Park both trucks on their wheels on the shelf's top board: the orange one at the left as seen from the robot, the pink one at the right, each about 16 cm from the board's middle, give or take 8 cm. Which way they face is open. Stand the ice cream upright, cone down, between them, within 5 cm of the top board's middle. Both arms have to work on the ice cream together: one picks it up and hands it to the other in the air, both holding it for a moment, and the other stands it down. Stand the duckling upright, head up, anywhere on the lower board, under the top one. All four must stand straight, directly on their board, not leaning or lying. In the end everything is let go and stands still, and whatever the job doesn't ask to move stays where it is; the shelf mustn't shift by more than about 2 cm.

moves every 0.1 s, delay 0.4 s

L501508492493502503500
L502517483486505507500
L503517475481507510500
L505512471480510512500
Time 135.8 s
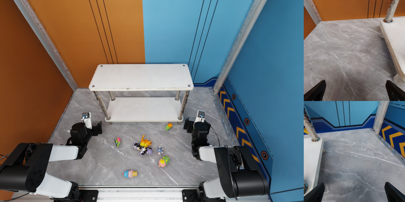C550 R567678364524535590597497475096 L405686364490543590599508507096

L509508469479512512500
L512505469478513512500
L516503469476515513500
L517501469476516513500
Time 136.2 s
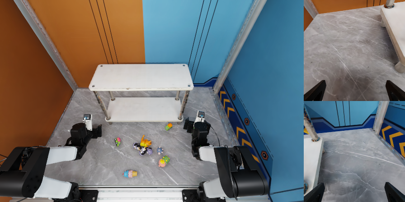C550 R567678364524535590597497475096 L405689358490554583599516501096

L518501468474516513500
L519502466472516514500
L521499467470517515500
L520496467470517516500
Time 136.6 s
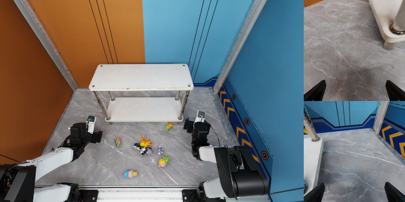C550 R567678364524535590597497475096 L410689351495568573595525483096

L519495470469518517492
L519496470468518518492
L520496471467518520491
L520494473468518520495
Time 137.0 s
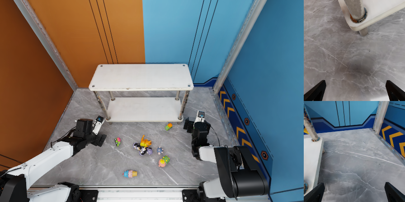C550 R567678364524535590597497475096 L419686344498583556587529460096

L519495475468518521493
L517495476468518522495
L517496478468518522493
L518497479469517522495
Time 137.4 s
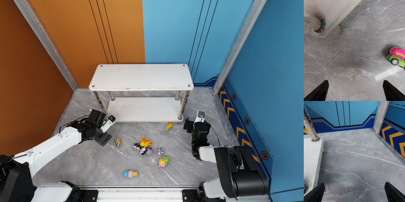C550 R567678364524535590597497475096 L430683340494595532571527435085

L515499481471515520495
L512500482473514519500
L506500484477511516500
L504500486480509514500
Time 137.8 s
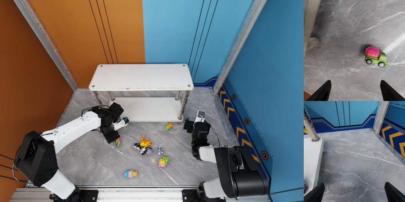C550 R567678364524535590597497475096 L441683339481598509553518417076

L501499488485507511500
L500500491488505509500
L496498490491504507500
L494497491492502506500
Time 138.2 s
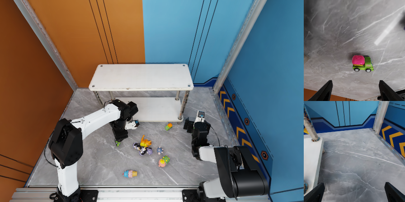C550 R567678364524535590597497475096 L448685339469595493541507409074

L492497490493502506500
L493497491494501505500
L493498491494501505500
L493498491495501505500
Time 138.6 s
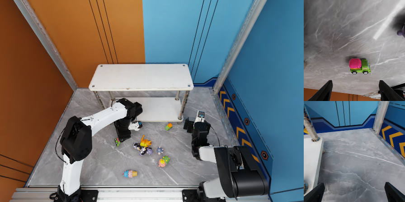C550 R567678364524535590597497475096 L450685339466593490538503407074

L494498493495501504500
L495498495497501503500
L497498497
L498499499
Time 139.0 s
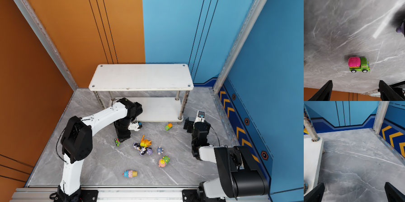C550 R567678364524535590597497475096 L450685338464592487537502407074

hold
hold
hold
hold
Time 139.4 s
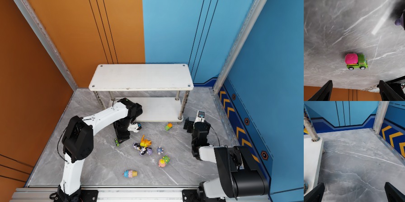C550 R567678364524535590597497475096 L448685336462591485537500407074

L500507503503500498500
L500515506505499497500
L496524502504499497500
L492528500503499498500
L492526499503499498500
L494523501503499497500
L495516503503499497500
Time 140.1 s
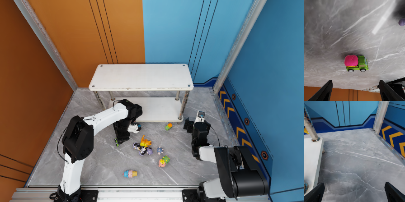C550 R567678364524535590597497475096 L448689336461591485536500407074

L495512503503498498500
L497506503503499498489
L498503503503499498489
L498501503502499498493
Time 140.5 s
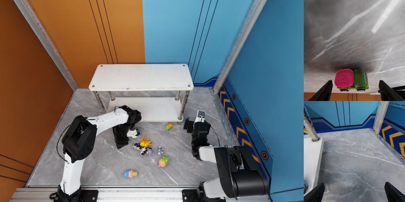C550 R567678364524535590597497475096 L445697333460590483536499407074

L499500503502499498500
L498500502
L498500502
L498499502502498499491
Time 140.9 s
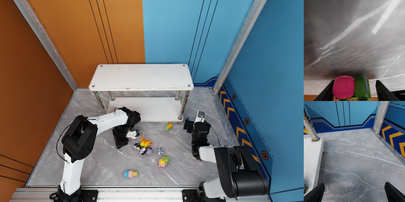C550 R567678364524535590597497475096 L444698333460590484536499407064

L500497502502499499491
L501497501502499499494
L501497500
L501497500
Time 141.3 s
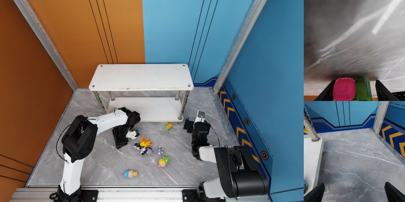C550 R567678364524535590597497475096 L444699333460590484536499407060

L501498500
L501499500500499500482
L501500500500499500482
L501500500500500500487
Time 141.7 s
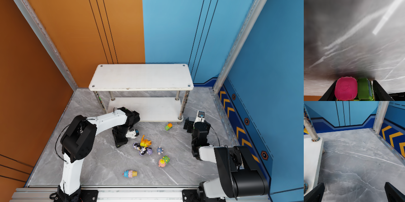C550 R567678364524535590597497475096 L444699334461591485536500407055

L501500500500500500488
L501500500500500500488
hold
hold
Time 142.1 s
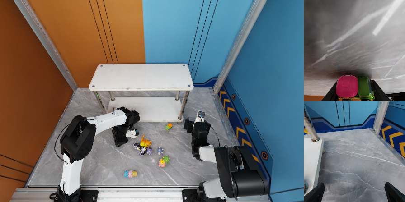C550 R567678364524535590597497475096 L444698334461591485537501407049

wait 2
L498488495497499501490
L496475491495499503490
L508461499503497499490
L521451508511495494490
L534442511520494487490
L544437509524495482490
L546436504525495479490
L547438505525495477490
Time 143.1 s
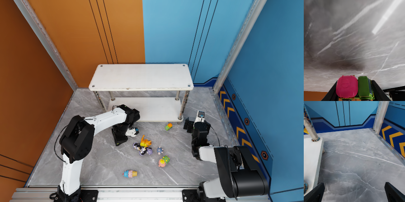C550 R567678364524535590597497475096 L446691335462592487539503408049

L547439508524495475490
L548438511524495473490
L549435513524496471490
L549431515525497469490
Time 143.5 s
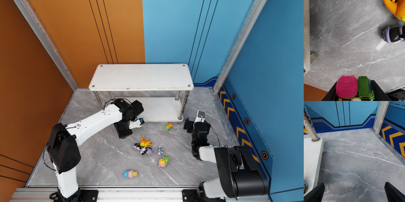C550 R567678364524535590597497475096 L459670337481598511544518412049

L549425518525497467490
L549421522525498466490
L549416526524498465490
L549413527524499464490
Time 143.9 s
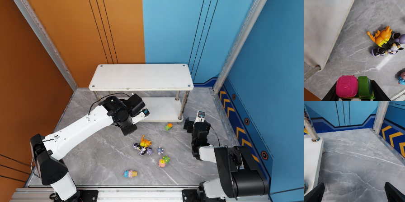C550 R567678364524535590597497475096 L472652338504595532552525418049

L549411529523499463490
L549410530522500462490
L552415537518501461490
L556423545515502461490
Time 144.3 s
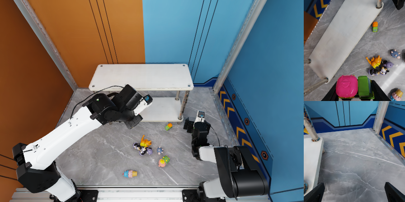C550 R567678364524535590597497475096 L484630343530581551561525425049

L558450557510503465490
L554473567506502470490
L545492567505501477490
L539497562505501481490
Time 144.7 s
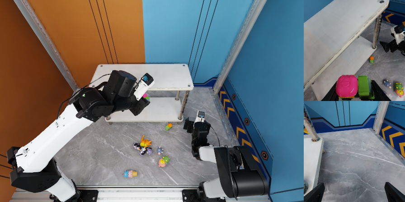C550 R567678364524535590597497475096 L496605350553556564569516429049

L532502547506501486490
L527503537506501489490
L522503525506502492490
L519503520505502493490
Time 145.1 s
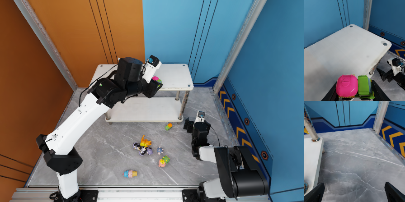C550 R567678364524535590597497475096 L509605369562544565572502430049

L514498517506501494490
L511495515506501494490
L509496514505500495490
L509497513505500496490
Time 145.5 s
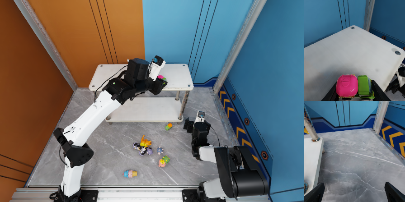C550 R567678364524535590597497475096 L514610376564542564571499430049

L509499513504500496490
L509499513504500496490
L507498511504500496490
L505494508504500497490
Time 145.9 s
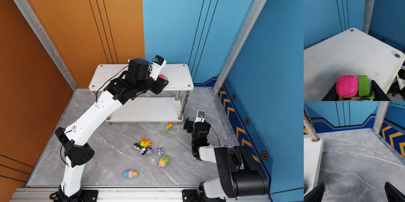C550 R567678364524535590597497475096 L515609376565541564571498430049

L503492504503500497490
L502494501
L501495500
L500496499
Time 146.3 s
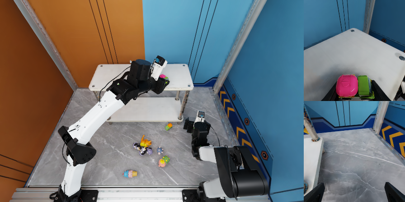C550 R567678364524535590597497475096 L516610379565538565571498430049

L499497499
L499499499
hold
hold
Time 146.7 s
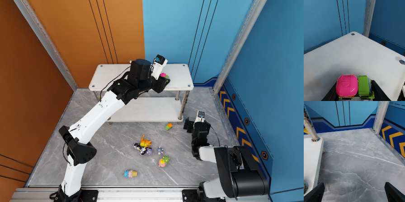C550 R567678364524535590597497475096 L517610380566536566571498430049

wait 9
R497506493493495496500 L499499499500500500526
R495513485486490493500 L499500499500500500526
R491511477482484488500 L499499499500500500519
R490506471480481485500 L499498499
R484503469480477482500 L494491493500501501500
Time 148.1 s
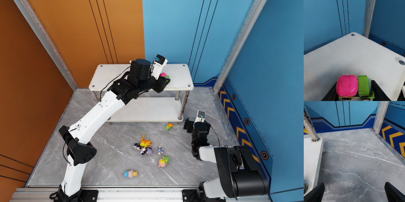C550 R566679364524536590597496475096 L517609380566536566571498430055

R480503468479475480500 L488488488499501502500
R475506469479473480500 L481479480
R471505471479472479500 L475470475
R467502473481470480500 L474467474
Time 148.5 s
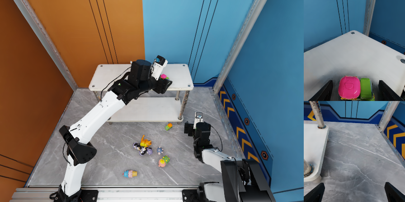C550 R564678357516546588598482492096 L517611380566537565571498430073

R466501474482469480500 L477472477500500501500
R467502472482469480500 L483483484500500501500
R467502471482469480500 L488490489
R468501470483469480500 L493496494
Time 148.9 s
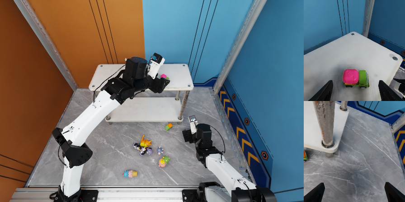C550 R556679349504559580591465521096 L511602374567536565571498429073

R470500469484469481500 L496501496
R472499468485469481492 L497500497
R473499468485469482492 L498500498
R474499467485468482491 L498499498
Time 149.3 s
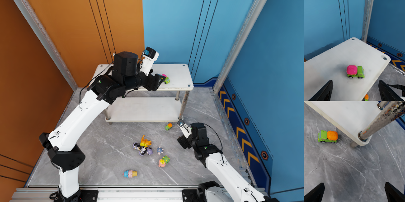C550 R546680341494572569572455554096 L507596370567535566571498429073

R476500467485468482495 L498499498
R477501465485468482493 L499499499
R478501465485468482495
R479501465485468481492
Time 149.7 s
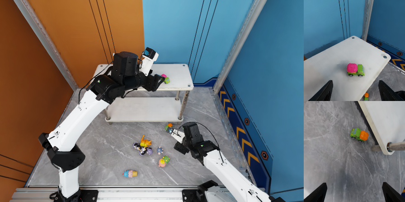C550 R536680332488582556542453578087 L507597370566536566571498429073

R481500465485469481495
R483500465485469481493 L500502501
R485500465486469481495 L500502501
R485501465486470481493
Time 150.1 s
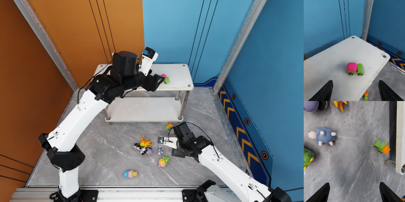C550 R528680323486591540507461592077 L506596369566536566571498429073

R484501465487470481500 L501502501
R484502468488473482500
R486502470489475484500
R489502474490480486500
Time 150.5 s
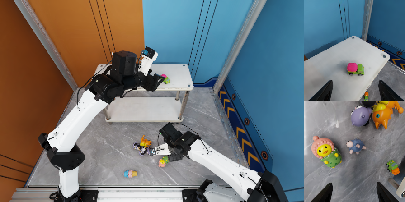C550 R520681314491597524471474592069 L506596370566536566571498429073

R491502477491483487500
R494501482493487489500
R496501485494490491500
R502499489496493493500
